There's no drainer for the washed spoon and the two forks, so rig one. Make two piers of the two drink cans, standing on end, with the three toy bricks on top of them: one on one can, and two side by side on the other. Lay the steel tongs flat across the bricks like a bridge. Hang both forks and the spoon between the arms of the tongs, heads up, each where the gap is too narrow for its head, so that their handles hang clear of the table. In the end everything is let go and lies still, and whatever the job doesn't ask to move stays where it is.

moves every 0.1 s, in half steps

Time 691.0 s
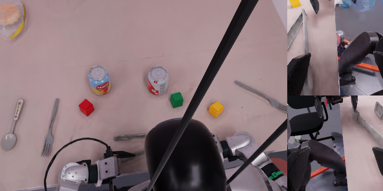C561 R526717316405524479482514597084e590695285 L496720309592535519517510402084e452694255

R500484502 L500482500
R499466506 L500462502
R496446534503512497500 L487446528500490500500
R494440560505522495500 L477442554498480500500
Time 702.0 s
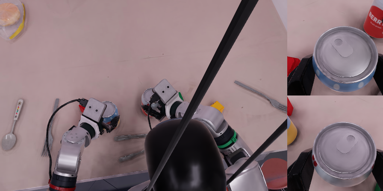C561 R504713365435552556565499576065e565700314 L474714353540550577589500455065e451697275

L496504499
L496502499
L496502499
L496502499
hold
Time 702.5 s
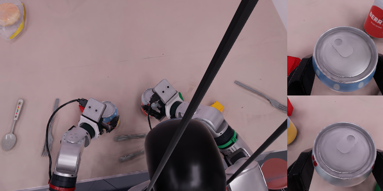C561 R504713365435552556565499576065e565700314 L474714353539550577589499455065e451697275

hold
R500500498500500500519 L498502500500500502519
R500500500500500500519 L498502500500500502519
R500500498500500500513 L502498500502502500513
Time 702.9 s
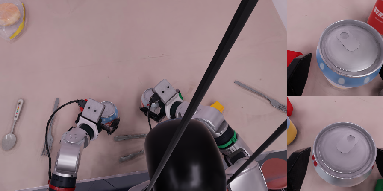C561 R504713365436552556565499576082e565701314 L472716352537552577590500457081e451697274

L508492502
L508494502
L506496501
L504498501
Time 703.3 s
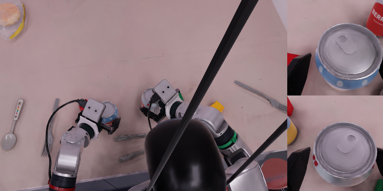C561 R504713365435552556565499576083e565701314 L473715352538551577590500456082e451697274

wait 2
R505492495 L497490495
R512484491 L495484488
R523470483 L489470477
R530460478 L485462468
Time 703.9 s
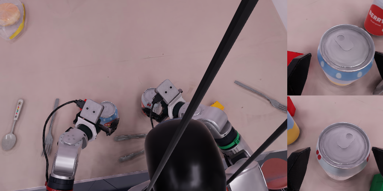C561 R506711363436551557565499576083e566701314 L472713351538551577589501455082e450696273

R537452472 L480452462
R541450466 L479446458
R554476470498504508500 L468450464496504501500
R568504475499508512500e584498440 L460456470491510504500
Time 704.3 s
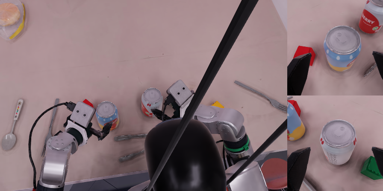C561 R515705358436551558568501574083e568701311 L467703343539552576588502453082e446691269

R559514483501508513500e591492435 L462468479489508504500
R539506501503514515473 L450472484484510507483
R536514515498522516473 L437470487481514510483
R538518523498524508485 L442474494483510510491
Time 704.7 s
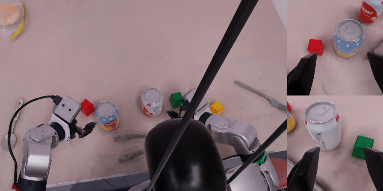C561 R524708357439548563574506567057e578701301 L459697340542562566584502445067e440679269

R529512523500526502500 L444480495484510508500
R520508521499526498500 L444484495484512508500
R517512516497526495500 L440484494483510510500
R510508509497516495500 L460492497488504505500
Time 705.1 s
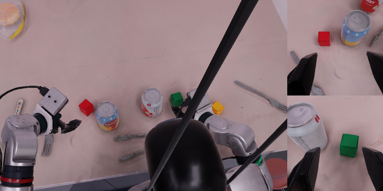C561 R527710360450548572584506554056e575704300 L450694340544570557579501438066e437670272

R506506501497514495500 L465496494490504506500
R504504499499514496500 L467494492491508504500
R502502499499514496500e497500503 L466490494492508506500
R502502499499510496500e505496505 L470494495493506504500
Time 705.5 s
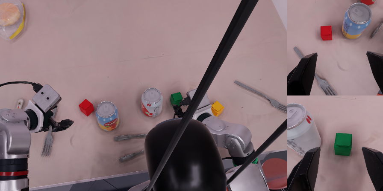C561 R529709361458549577589503546056e572705300 L446692339545573551575500434066e437666274

R497504497497506497500 L473496494495504505500
R499508498497508497500 L475496494495502505500
R499508498497506497500 L477494494495502505500
R499508496 L480494497
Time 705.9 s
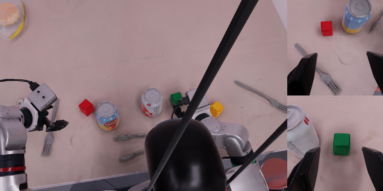C561 R529710361463550579591502541056e571705300 L443692338545576547572499431066e437664276

R499504494499516496500 L484496498e500480498
R500504492500530492500 L490496500e499480494
R496502489500520492500e477506503 L496496501
R501504494500508492500e505496505 L498498501
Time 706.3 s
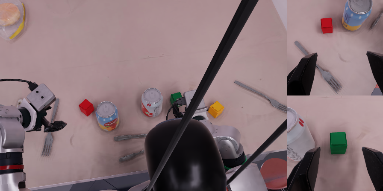C561 R530709361476550583596498529056e566707300 L442692337545577545572499430066e437662275

R497504495 L493494503
R491506496 L493492503
R493506496 L496494501
R493506496
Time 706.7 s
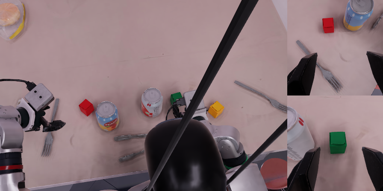C561 R530709360477550583596497528056e567707300 L442692337544577546573499431066e437662275

R497504497
hold
hold
hold
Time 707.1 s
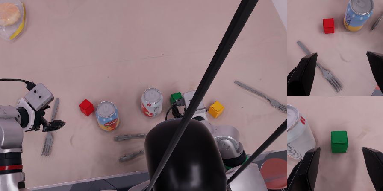C561 R529710360476551583596498529056e567707300 L442691337544577547573499431066e437662275

hold
R499508506
R497516514
R496528526500498500500
R495538532
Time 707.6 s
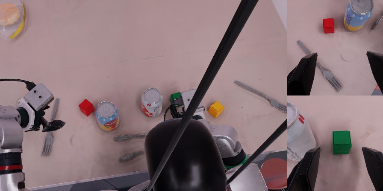C561 R528713362474551582595499531056e568706301 L442691337544577546573499432066e437662275

R495538532
R495534530502500499500
R496524526
R499518522
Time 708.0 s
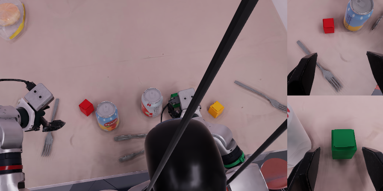C561 R527719366474552581595499532056e569706301 L442691337544577546573499431066e437662275

R500512518
R501508515502500499500
R501504513
R502502511
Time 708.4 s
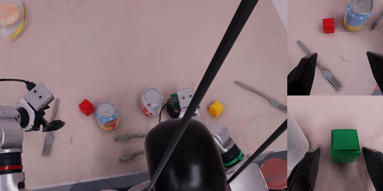C561 R526722368473552581595499532056e569706302 L442691337544577546573499431066e437662275

R502500509
R502496509
R503494507502500500462
R503494507502500500462
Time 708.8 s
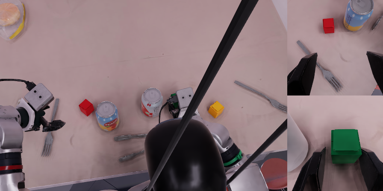C561 R526723369473552581595499532042e569706302 L442691337544577546573499431066e437662275

R503494505502500499476
R505494505504502499486
R505494505502500500486
R503494505502500500486
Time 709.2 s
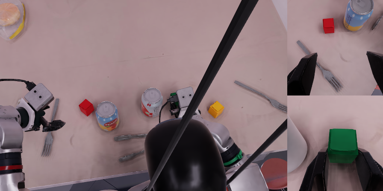C561 R526722369473552581595498532032e569705302 L442691337544577546573499431066e437662275

R501484502
R500474500
R500448492503496505490
R502434484503494507490
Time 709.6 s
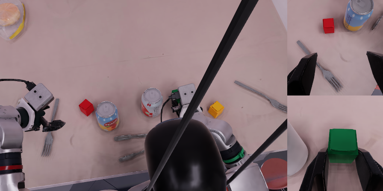C561 R527716369473551582595498533032e569705304 L442691337544577546573499431066e437662275

R502416467507482514490
R505406454510472519490
R481408448509462521490
R455414448506458520490
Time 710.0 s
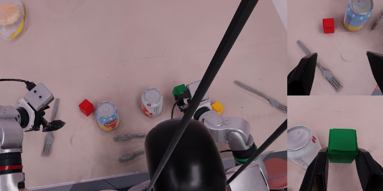C561 R526700363455542579588506547032e573702306 L442691337544577546573499431066e437662275

R434438458501462513490
R429460463497468505490e491476547
R425478468493472503490e485476548
R421492469490478498490
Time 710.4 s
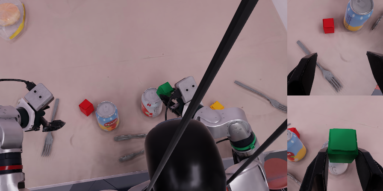C561 R513691358439538570577508563032e570699315 L442691337544577546573499431066e437662275

R417498470491482496490
R417504470491486494490
R447510481493492494490
R449514480494496492490
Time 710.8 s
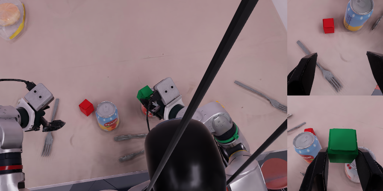C561 R501690354435541564573507568032e560697320 L442691337544577546573499431066e437662275

R440512477495498488490
R426508472495498488490
R449514480495500488490
R459516480496502489490
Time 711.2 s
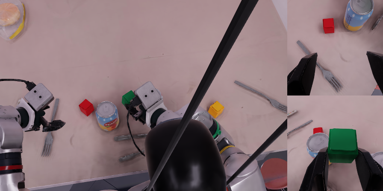C561 R490690350437546563572505569032e551695322 L442691337544577546573499431066e437662275

R465514483498504489490e468490505
R463510483500504492490e468488505
R472510487500506492490
R476508488499504494490
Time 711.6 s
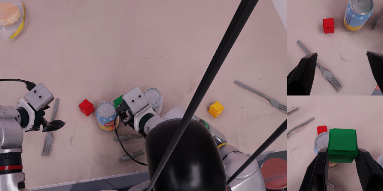C561 R484692347440548564574501568032e545694323 L442691337544577546573499431066e437662275

R481506492499504494490
R483506494499504494490
R483504494
R485504494
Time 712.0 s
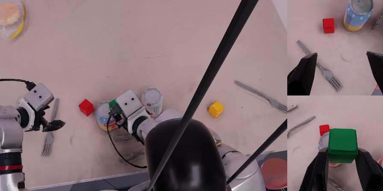C561 R482692345443550565575499566032e542693322 L442691337544577546573499431066e437662275

R485504494499502496490
R489502495
R492502498
R496502499
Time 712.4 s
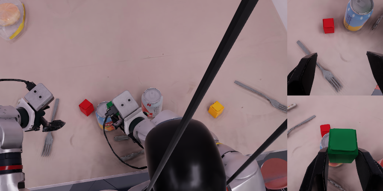C561 R480693345444551566575498566032e540693322 L442691337544577546573499431066e437662275

R496500499
R496500499
hold
hold
hold
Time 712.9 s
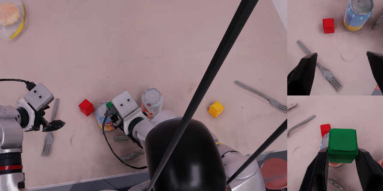C561 R480693345444551565575498566032e540693322 L442691337544577546573499431066e437662275

hold
hold
R493502504 L504512511503500497500
R487506511 L508526520505500495500
R478512522 L515546534510496492489
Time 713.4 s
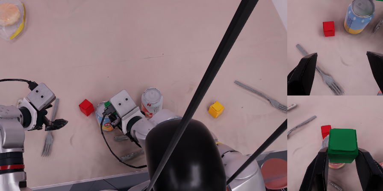C561 R478693346444551565575498566032e539692322 L443694340546574548573499431064e437665276

R474516531500498500490 L517558543513492489489
R480512524 L513542534511494490495
R485510521 L512538538514494491500
R487510520 L513548542517492490500
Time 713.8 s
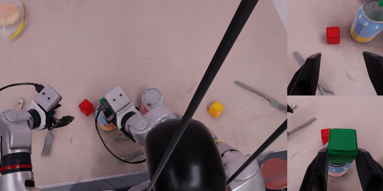C561 R475696350443551564574498567032e539691323 L446703346549567555576499435056e438672279

R487508520 L519556543517490488500
R488508518 L508530529512494495500
R488508518 L501508513506498499500
R489508514
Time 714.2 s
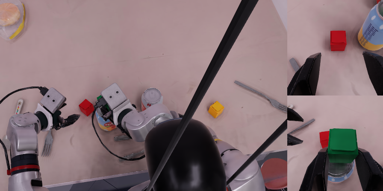C561 R472698353444552564574498567032e538690324 L447709351549562561578499438056e440678280

R491506510 L503500503
R494504507 L504500501
R497504505 L504500501
R497502503
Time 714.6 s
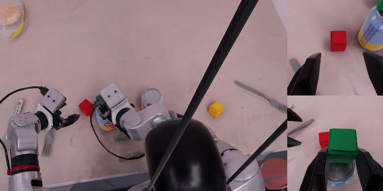C561 R471699354444552564574498567032e538690324 L447709351549562561578500437056e440678280

R497500503
R499500504502500500522
R500498502502500500522
R500498500501500502515
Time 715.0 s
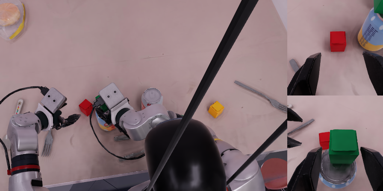C561 R471699354444551565574498567052e538690324 L447709351550562561578500437056e440678280

hold
hold
hold
hold
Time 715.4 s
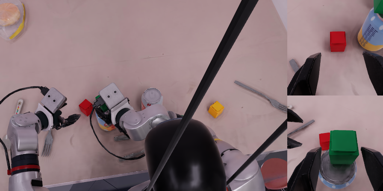C561 R471699354443551565574498567053e538690324 L448709351550562561578500437056e440678280

hold
hold
R507492496
R513486487
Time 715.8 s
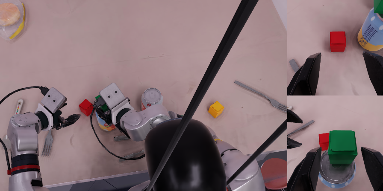C561 R472698353443550565575498566053e538690324 L448709351550562561578500437056e440678280

R524474475
R531466466
R550476481501494502500
R566490501507492506500
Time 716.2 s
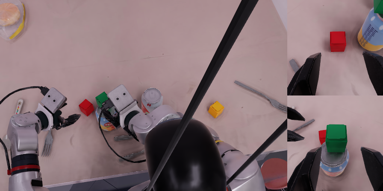C561 R477694350443550565575498567053e540691324 L448709351550562561578500437056e440678280

R558496508506492508500
R552498508506492508500
R557504511504492507500
R572510519506494508500
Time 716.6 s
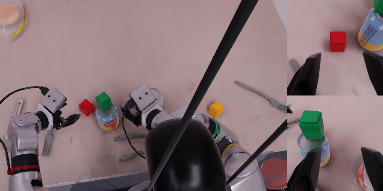C561 R491696353439546565572498569053e555695323 L448709351550562561578500437056e440678280

R548502513506496508500
R549500511505498505500
R557502511
R576510516
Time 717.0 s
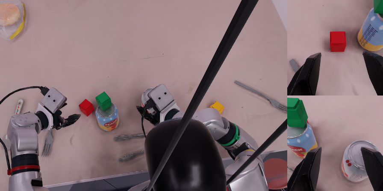C561 R502699355437544565571498570053e568695319 L448709351550562561578500437056e440678280

R551502510
R552500508
R562504506
R582508511
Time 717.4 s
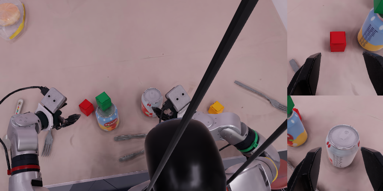C561 R513701355437545564571499570053e579694313 L448709351550562561578500437056e440678280

R553498509
R553496509502502500500
R562502506
R583510507497504497500
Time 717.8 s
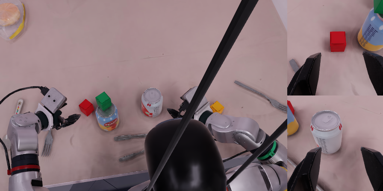C561 R524703355438546563571500570053e589690304 L448709351550562561578500437056e440678280

R557500509
R557498509502504499500
R570506508500504498500
R589512507499506496500
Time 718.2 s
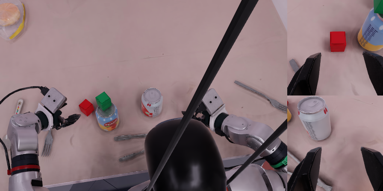C561 R535706355438548562571501570053e595686296 L448709351550562561578500437056e440678280

R563500511
R563498511503504497500
R572504507e517470463
R585512506499506496500
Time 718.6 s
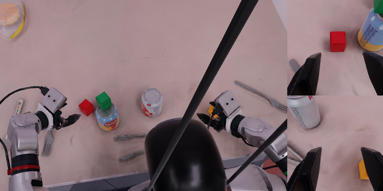C561 R546708354439550562572502569053e598681288 L448709351550562561578500437056e440678280

R566502509501504496500
R555500509
R552504506
R552508504
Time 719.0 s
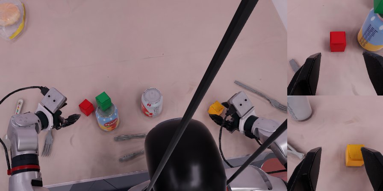C561 R555709354440550562572501569053e599679284 L448709351550562561578500437056e440678280

R546506505
R540506503
R534504504
R530504503
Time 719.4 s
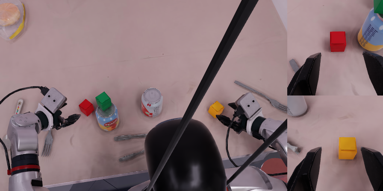C561 R559709354440550562572501569053e599679282 L448709351550562561578500437056e440678280

R528504503
R529506501
R531506501499504498500
R524504502
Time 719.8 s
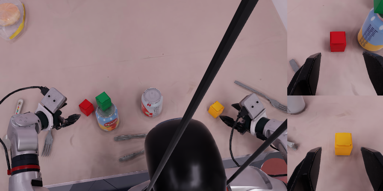C561 R562710354440550562572501569053e599679281 L448709351550562561578500437056e440678280

R520500503
R514500501
R514500503
R512502503
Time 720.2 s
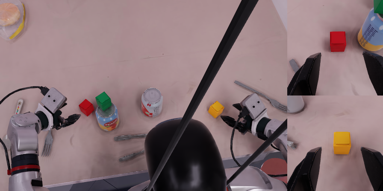C561 R563710354440550562572501569053e599678281 L448709351550562561578500437056e440678280

R512502503
R510500502
R506500501
R504500501
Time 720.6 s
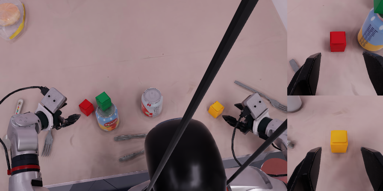C561 R564710355441551563573500568053e599678281 L448709351550562561578500437056e440678280

hold
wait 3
L503510507
L507518512
L512534519
